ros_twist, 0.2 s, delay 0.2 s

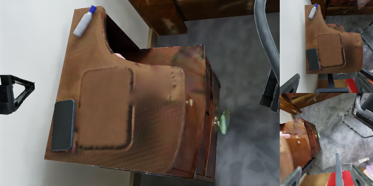R 305 -240 679, 39 7 -92, -22 -96 -17, 82. L 278 262 796, 47 -2 -88, -3 -100 1, 92. Camera 148 -200 1196, 26 41 -87, 12 -91 -39

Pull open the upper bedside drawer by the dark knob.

right_twist: {linear: {x: 0.050, y: 0.078, z: -0.247}, angular: {x: 0.45, y: 0.28, z: -0.50}}
right_gripper: {position: 0.072}
left_twist: {linear: {x: 0.000, y: 0.000, z: 0.000}, angular: {x: 0.00, y: 0.00, z: 0.00}}
left_gripper: {position: 0.092}
